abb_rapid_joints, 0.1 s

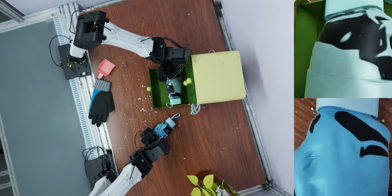R joints 22 84 37 -17 -5 -9, 279 -179 26, 37 24 -90, 52 -85 -1, 83. L joints -23 119 86 -31 24 74, 418 58 65, 21 -54 -82, -94 12 -32, 52. Camera 269 -38 915, 1 6 -100, 97 -25 -1
T_ROB_R: MoveAbsJ [21.6,83.7,36.8,-17.0,-5.3,-8.9], vmax, fine, tool0;
T_ROB_R: g_MoveTo 82.6;
T_ROB_L: MoveAbsJ [-22.6,119.1,85.7,-31.2,24.4,74.2], vmax, fine, tool0;
T_ROB_L: g_MoveTo 52.0;

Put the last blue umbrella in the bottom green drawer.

T_ROB_R: MoveAbsJ [22.4,86.6,36.2,-10.2,-4.6,-7.3], vmax, fine, tool0;
T_ROB_R: g_MoveTo 82.1;
T_ROB_L: MoveAbsJ [-22.3,122.1,83.2,-26.1,24.1,75.9], vmax, fine, tool0;
T_ROB_L: g_MoveTo 13.4;
